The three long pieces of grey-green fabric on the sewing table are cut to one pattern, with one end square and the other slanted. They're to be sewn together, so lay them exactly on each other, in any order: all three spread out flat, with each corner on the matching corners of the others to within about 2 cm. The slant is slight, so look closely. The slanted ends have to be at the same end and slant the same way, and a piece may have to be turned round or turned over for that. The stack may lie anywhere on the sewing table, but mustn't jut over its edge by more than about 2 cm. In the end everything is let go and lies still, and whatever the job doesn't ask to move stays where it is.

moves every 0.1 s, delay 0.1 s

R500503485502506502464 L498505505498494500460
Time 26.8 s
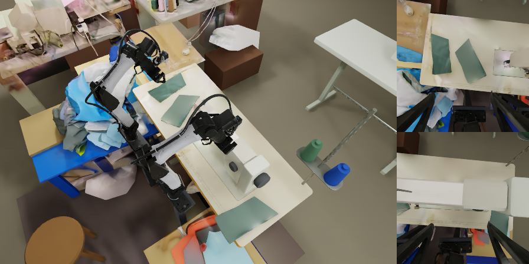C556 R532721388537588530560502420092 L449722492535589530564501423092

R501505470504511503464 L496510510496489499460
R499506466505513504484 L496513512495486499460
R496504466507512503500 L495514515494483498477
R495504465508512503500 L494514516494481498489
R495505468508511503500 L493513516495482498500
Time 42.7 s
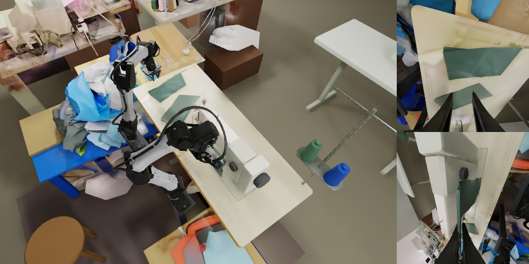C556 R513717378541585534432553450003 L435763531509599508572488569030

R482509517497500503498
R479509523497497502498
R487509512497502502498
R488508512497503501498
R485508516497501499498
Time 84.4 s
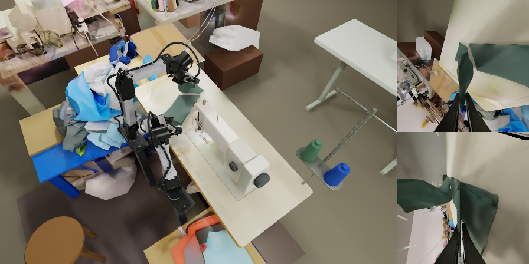C556 R462787472543535583485593468003 L481746509520586547462551423009

L481524464488500503491
L483521468489501502491
L483522468488500502491
L482524465487500503491
L484521468488501503491
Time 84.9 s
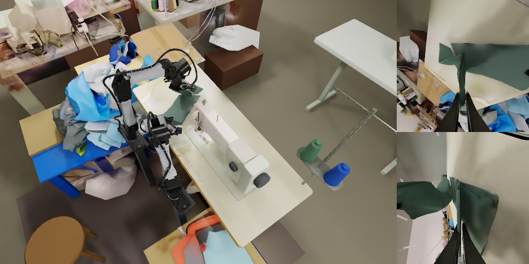C556 R462787472543535583485593468003 L475755499515592536460539417009

L484523468487501503491
L482524466487500503491
L484520470488500503491
L485518472489500502491
L486516474489500502491
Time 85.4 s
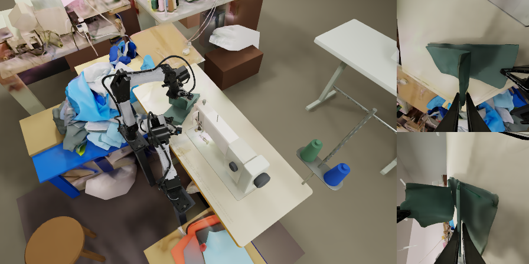C556 R462787472543535583485593468003 L470763490509597525458526413009

L485517473489501503491
L488512478491501502491
L489510480492501501491
L490510481492501501491
L489510480492501501491
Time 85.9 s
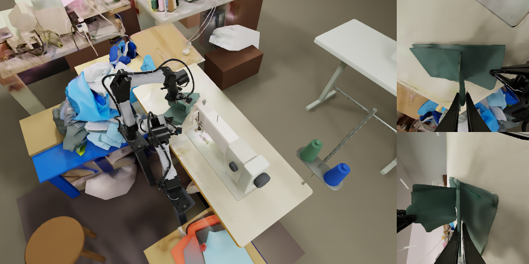C556 R462787472543535583485593468003 L468767486506598517458518411009

L489509481493501501491
L489509481493501501491
L490508482493501501491
L490508482493500501491
L490507484494500501491
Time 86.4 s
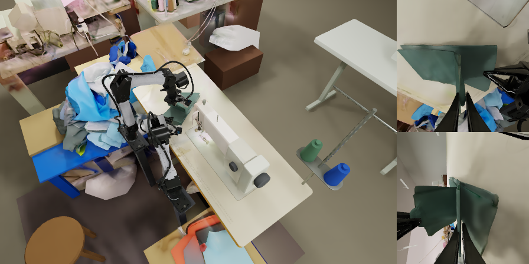C556 R462787472543535583485593468003 L466770483505599512457513411009

L491506485495501501491
L492504487496501501491
L492504488496501501491
L492503489496501501491
L492503490496501500491
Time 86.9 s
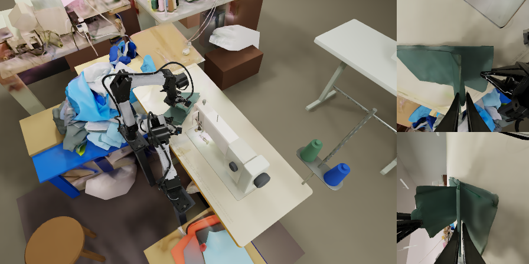C556 R462787472543535583485593468003 L465771481504599510457511410009

L494502492
L497501495
L499500498
hold
hold
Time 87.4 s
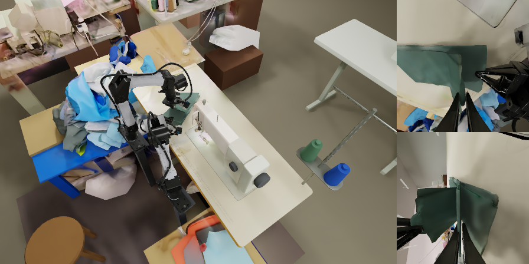C556 R462787472543535583485593468003 L464771479504600508457509410009

hold
hold
hold
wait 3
L498508495498502502491
L496515490496504503491
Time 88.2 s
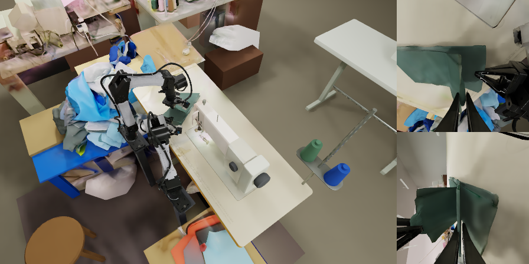C556 R462787472543535583485593468003 L464772478504600507456508410009

L497515490496505503491
L498513489497505502491
L499512490497505501491
L499511490497505501491
L501507492498504500491
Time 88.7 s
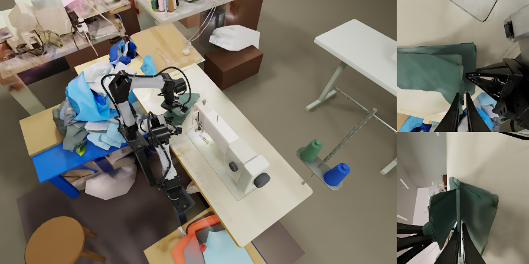C556 R462787472543535583485593468003 L460777474499600501452501413009

L502505493499503499491
L501504493
L500502492500503499491
L500502492500503499491
L501502494
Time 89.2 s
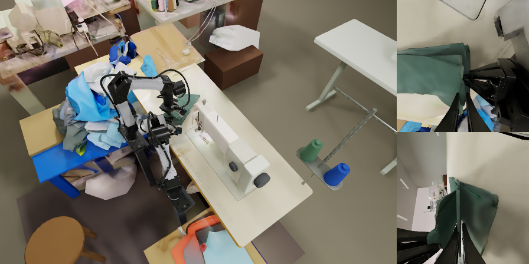C556 R462787472543535583485593468003 L459778471499600500449499414009

L502502496
L503501498
L504501499
L504500499
L504500499
L504500499
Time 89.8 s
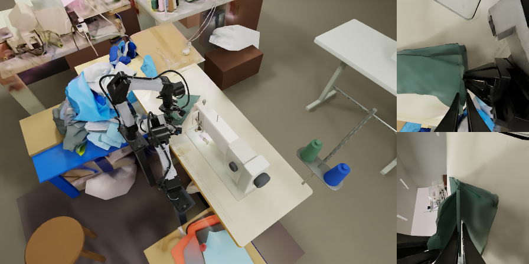C556 R462787472543535583485593468003 L458778470499600500448499414009

L503500500
L502500500
hold
hold
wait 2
R500500500500500500514
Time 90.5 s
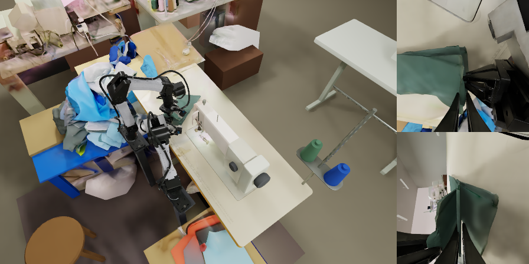C556 R462787472543535583485593468003 L459778470500600500448500415009

R500500500500500500513
R500500500500500500509
hold
hold
hold
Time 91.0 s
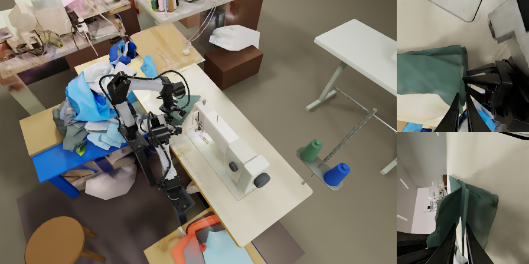C556 R462787472543535583485593468015 L459778470500600500448500415009

R494500486
R488499473
R487494461501498500500
R491481460503498502500
R496478467504498502500
R501477468503497503500
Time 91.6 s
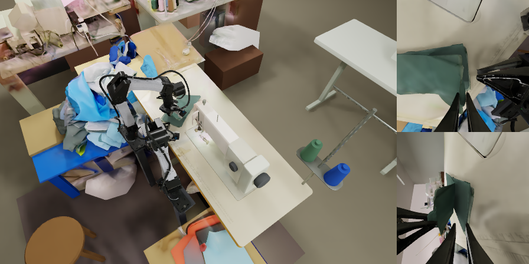C556 R457786459539537585488593465015 L459778470500600500448500415009

R505480464500496503500
R505480466499496503500
R504479468499495504500 L499507498502499499491
R505481468499494504500 L498512496504499498491
R506483469499494505500 L494515494504498499491
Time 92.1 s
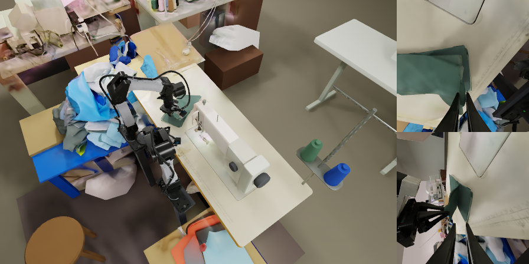C556 R460779444534540585489592461015 L460780470502600501447502415009

R502488480499495504500 L493509497504497500491
R499495490500496503500 L493511498506496499491
R498501496500498503500 L493514499508496498491
R499504496 L491513499507496500491
R499502498 L491511500507496500491
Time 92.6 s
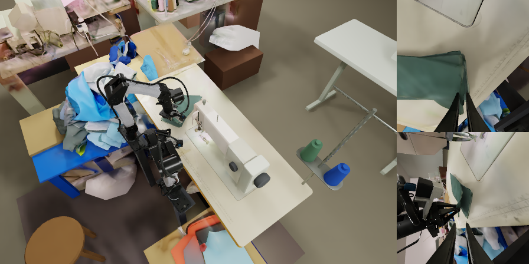C556 R461775440530541586488591461015 L459786467507600506448509415009

R499502497 L492510502507496500491
R499502497 L492510502507497500491
R499501498 L493507503506497501491
L493506503506497500491
L493507503506497500491
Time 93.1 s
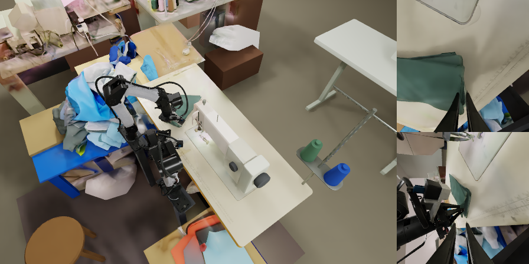C556 R461776439530542586487591460015 L459789465509599511449514415009

L493508502506497500491
L492509502506497500491
L493506503506497500491
L493503504504497501491
L494501505504497501491
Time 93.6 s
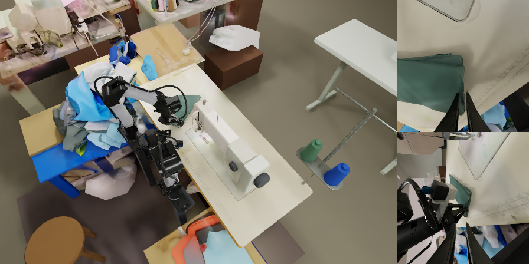C556 R461776439529542586487591461015 L458792465511598514450518415009

L495500505503498501491
L495500505503498501491
L495500505503498501491
L496500504503498501491
L497500503
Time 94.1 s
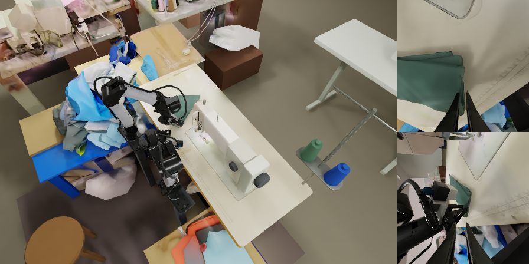C556 R461776439529542586487591461015 L458792465511598516451520415009

L498500502
hold
hold
hold
hold
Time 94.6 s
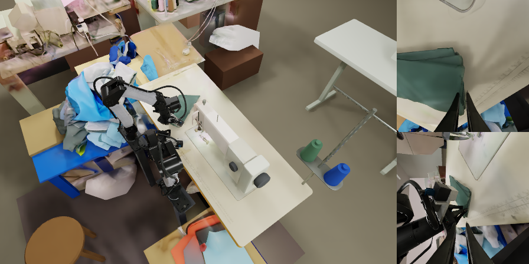C556 R461776439529542586487591461015 L457792466510598518452521415009

L500500500500500500521
L500500500500500500521
L500500500499500500515
hold
hold
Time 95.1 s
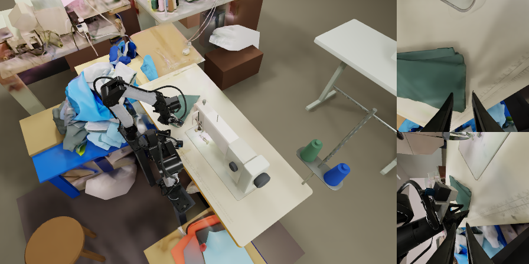C556 R461776439529542586487591461015 L457792466510598518452521415029

hold
hold
hold
L500478500
L500455500
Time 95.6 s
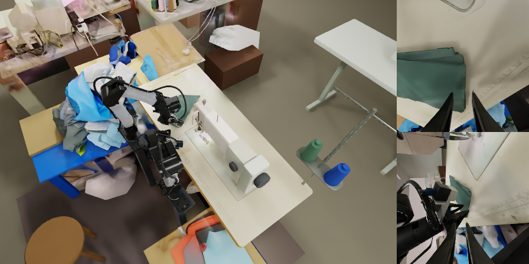C556 R461776439529542586487591461015 L455792465507598517452518415029

L508438513502501496500
L514433527503501493500
L508440538502501495500
L504445543501502497500
L504448544500504497500
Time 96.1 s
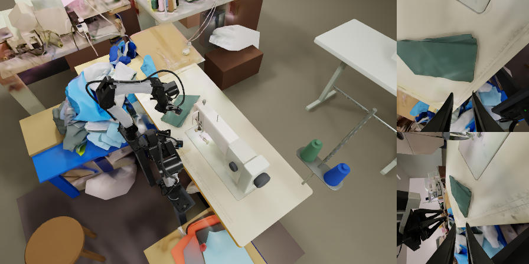C556 R461776439529542586487591461015 L454767476508598519455521413029

L504451544499505498500
L505470528499505499500
L507486514499506498500
L505497502498505499500
L504498502498503499500
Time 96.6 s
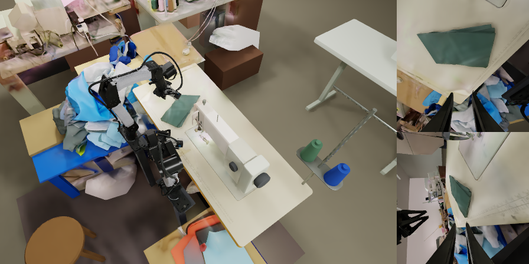C556 R461776439529542586487591461015 L454755486510597520453522415029

L505498502
L504498502
L504498501
L502499501
hold
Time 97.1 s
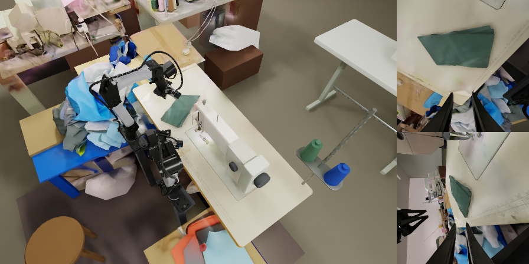C556 R461776439529542586487591461015 L455755487511598518451522415029

hold
hold
hold
hold
hold
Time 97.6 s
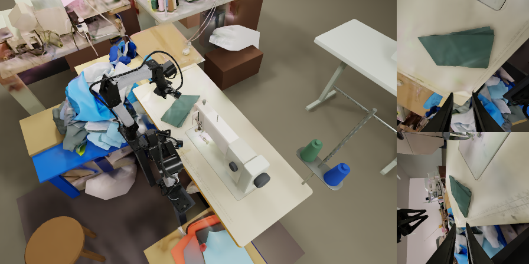C556 R461776439529542586487591461015 L455755487511598518451521415029

hold
hold
hold
hold
hold
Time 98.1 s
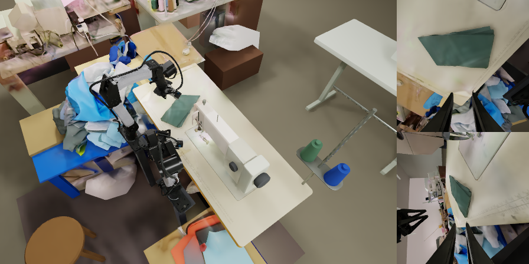C556 R461776439529542586487591461015 L455755487511598518451521415029

hold
hold
hold
hold
hold
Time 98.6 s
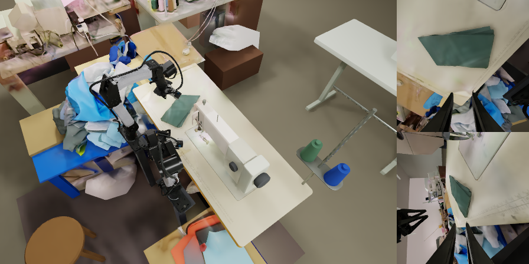C556 R461776439529542586487591461015 L455755487511598518451521415029

done
